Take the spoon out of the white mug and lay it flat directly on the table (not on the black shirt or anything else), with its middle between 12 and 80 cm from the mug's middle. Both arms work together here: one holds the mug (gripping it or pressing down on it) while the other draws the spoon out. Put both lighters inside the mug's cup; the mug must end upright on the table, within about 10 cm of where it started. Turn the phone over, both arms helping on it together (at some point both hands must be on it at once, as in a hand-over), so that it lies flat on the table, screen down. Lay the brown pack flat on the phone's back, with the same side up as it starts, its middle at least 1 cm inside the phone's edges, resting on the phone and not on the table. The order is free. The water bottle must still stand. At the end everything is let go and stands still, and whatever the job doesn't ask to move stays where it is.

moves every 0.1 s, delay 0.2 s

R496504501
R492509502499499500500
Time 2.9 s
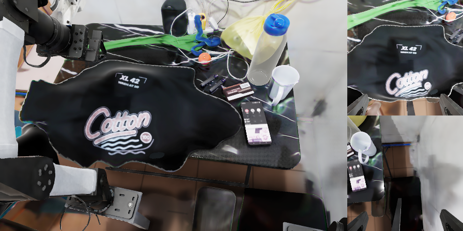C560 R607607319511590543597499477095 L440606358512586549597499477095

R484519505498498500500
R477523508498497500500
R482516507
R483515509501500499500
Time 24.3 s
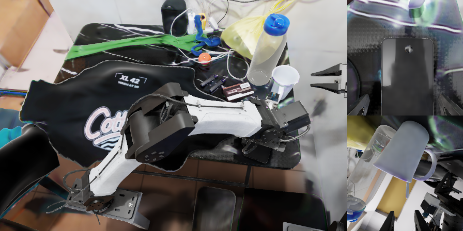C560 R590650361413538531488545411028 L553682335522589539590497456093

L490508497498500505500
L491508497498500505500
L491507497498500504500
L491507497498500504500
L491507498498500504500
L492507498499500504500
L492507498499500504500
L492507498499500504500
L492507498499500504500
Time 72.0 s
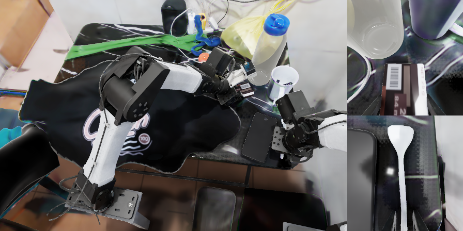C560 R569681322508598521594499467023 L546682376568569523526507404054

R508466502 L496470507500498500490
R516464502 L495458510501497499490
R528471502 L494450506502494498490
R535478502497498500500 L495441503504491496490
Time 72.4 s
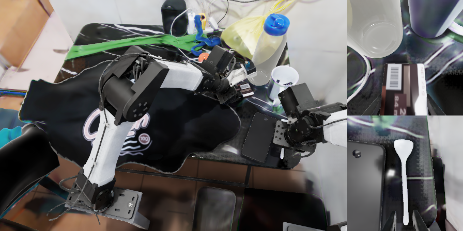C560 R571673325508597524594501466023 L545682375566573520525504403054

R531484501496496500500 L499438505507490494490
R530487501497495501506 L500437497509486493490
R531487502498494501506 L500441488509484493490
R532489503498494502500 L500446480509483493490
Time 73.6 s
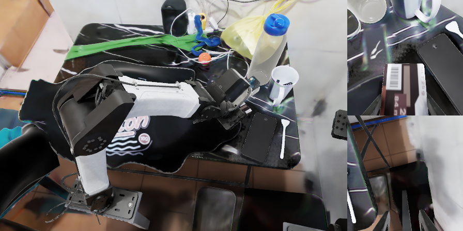C560 R603661320511597522593498463039 L538670346547579538554508416054

R495502481498495503500 L532479492509476487490
R494502486498496504500 L530479499508480488490
R494501490499496504500 L527479502508481488490
R493501493499496503500 L525476504508483487490
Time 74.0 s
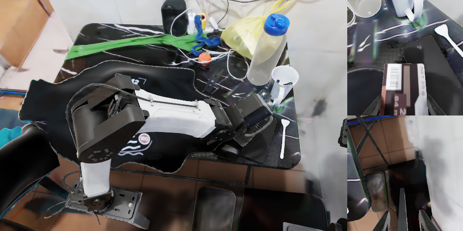C560 R604661315511597522593497464039 L544672338541578548565511425054

R493501494499497503500 L526476504508484487490
R493501494499497503500 L524477501507487488490
R493501494499497503500 L523477502506488488490
R494501495499498503500 L521475504506490488490
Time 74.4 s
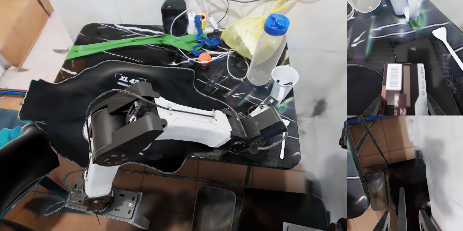C560 R604661314510597521594498465039 L548674336536577553573513433054

R496501497 L520475506506490488490
R498501498 L519475505507491489490
L520476504507492489490
L520476503506492489490
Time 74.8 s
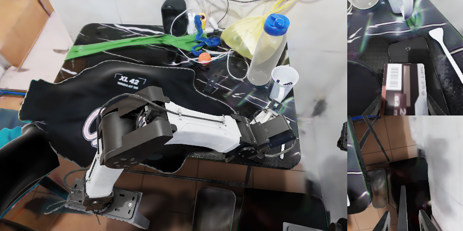C560 R602661313507598521594500467039 L550675334533576556577513437054

L519476505506493489490
L517474507506494488490
L516474508506494489490
L515473508506495489490
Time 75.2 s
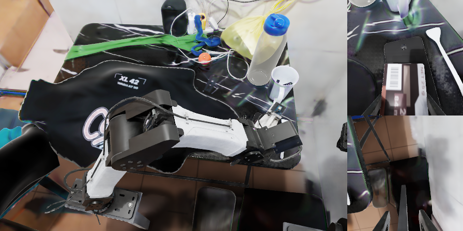C560 R602661313507598521594500467039 L551676333531576557578513439054

L516473508506495489490
L516473508506496489490
L516473508506496488490
L515475507506497489490
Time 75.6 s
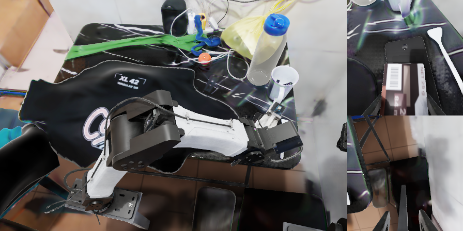C560 R602661313507598521594500467039 L551675333531576558579513441054

L511480505504498491490
L508483503503499493490
L506486502502499495490
L504488501501500497490
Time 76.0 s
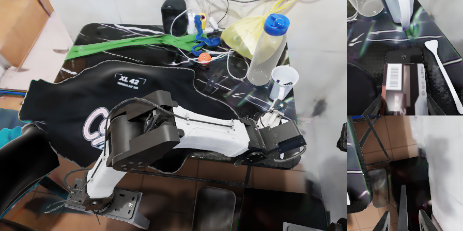C560 R602661313507598521594500467039 L554672335534571562582511443054

L502491500
L501495500
hold
L499503499
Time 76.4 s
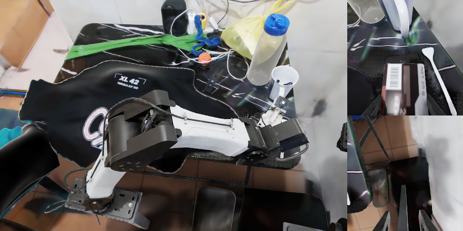C560 R602661313507598521594500467039 L555669335536569563582508444054

L499503499
L499503499
L499503499
L499503499
L499503499
L499503499
L499503499
L499503499
L499502499
L499502499
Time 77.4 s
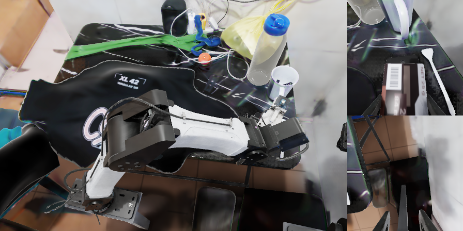C560 R602661313507598521594500467039 L555669335536569563582508444054

L500508499
L501514499
L501522499
L501531498
L499536498
L496537498
L496530498
L497524499
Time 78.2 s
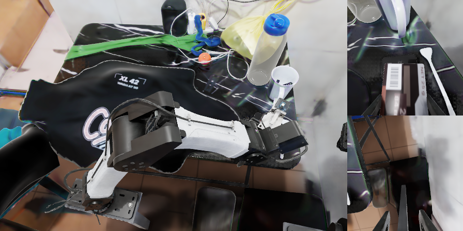C560 R602661313507598521594500467039 L556674335536569563582508444054

L497520499
L495519499
L494519498
L493519498499500503490
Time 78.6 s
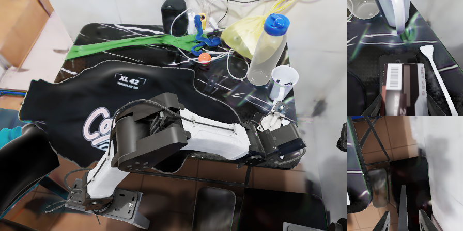C560 R602661313507598521594500467039 L557675335538568563582507444054

L494519498499500503523
L494519498499500503523
L494517499499500503516
L496511499
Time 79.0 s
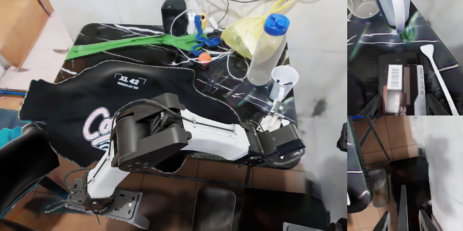C560 R602661313507598521594500467039 L556677335537569563582507443075

L499504499
hold
hold
hold
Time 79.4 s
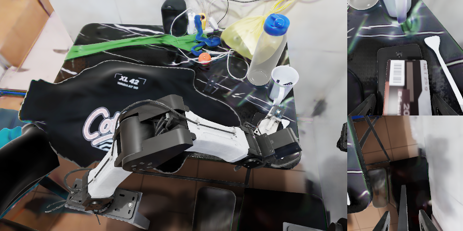C560 R602661313507598521594500467039 L555680335536570562582509443075

L500496500
L500493500
L500485500
L500476500
L501464500
L502452501
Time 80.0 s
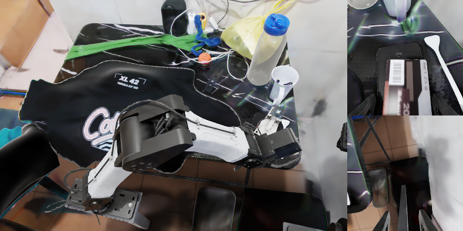C560 R602661313507598521594500467039 L555680334535570562582510443075

L500440500500500497500
L498433499501500496500
L489437496500500497500
L483445494
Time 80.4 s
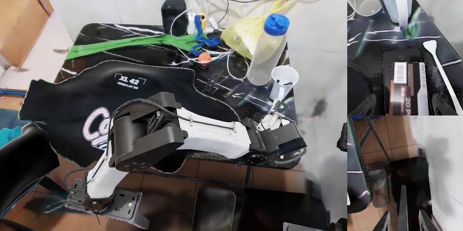C560 R602661313507598521594500467039 L555670334535571562582510443075

L481456493
L479467493
L478477493
L478483494
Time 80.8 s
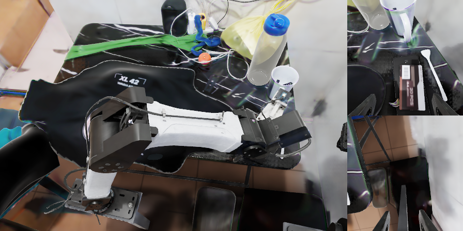C560 R602661313507598521594500467039 L552657332537570562581508442075

L481484495
L484483496
L488483497
L488484498
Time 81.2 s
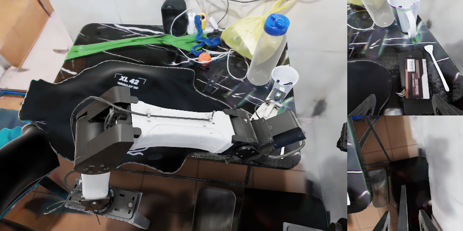C560 R602661313507598521594500467039 L547655331535571561581509442075

L488485498
L486486497
L487486497
L490486498
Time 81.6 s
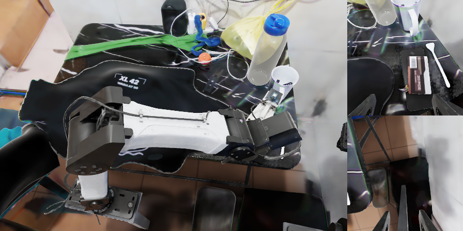C560 R602661313507598521594500467039 L544654330535571561581509442076

L493486500501499498500
L494487501
L494487501
L494487501
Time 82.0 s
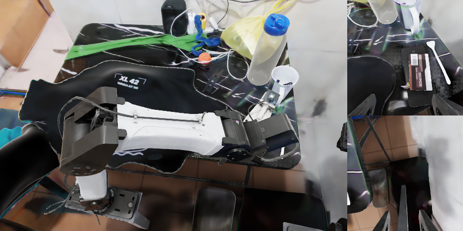C560 R602661313507598521594500467039 L543654329535571561581509442076

L495487501501498498500
L496488501
L497493502
L498497502
L499499502
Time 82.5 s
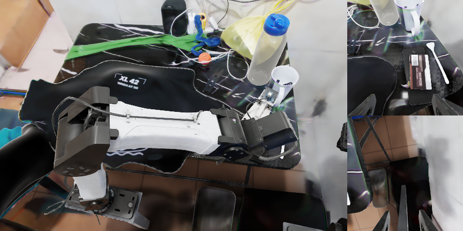C560 R602661313507598521594500467039 L542651329536571561581508443076

L500498501
L501498501
L501499501
L502498500
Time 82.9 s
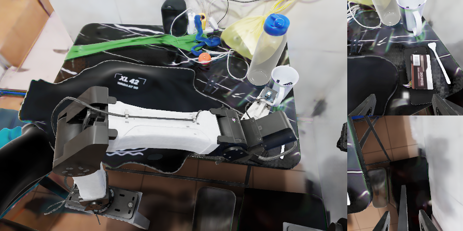C560 R602661313507598521594500467039 L541651329535570562582509443076

L502499500
L502499500
L502498500
L502499500
L502499500
L502499500
L502499500
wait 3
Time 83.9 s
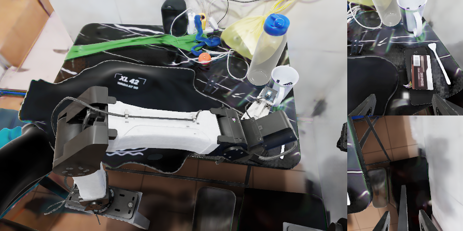C560 R602661313507598521594500467039 L541651329535570562582508443076

hold
hold
hold
hold
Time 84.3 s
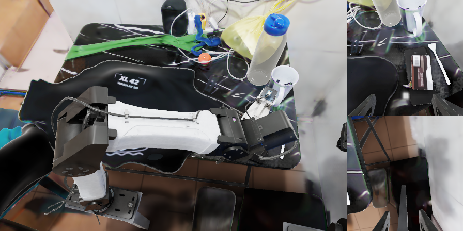C560 R602661313507598521594500467039 L542651329535570562582508443076

hold
hold
hold
hold
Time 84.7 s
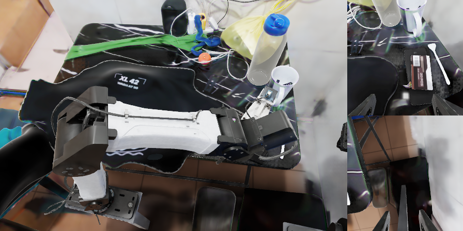C560 R602661313507598521594500467039 L542651329536570562582508443076

hold
hold
hold
hold
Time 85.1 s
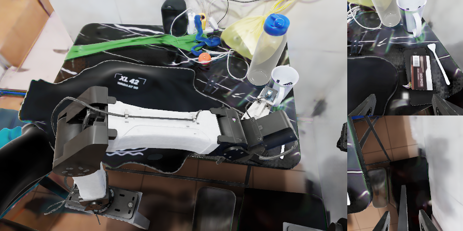C560 R602661313507598521594500467039 L542651329536570562582508443076

done
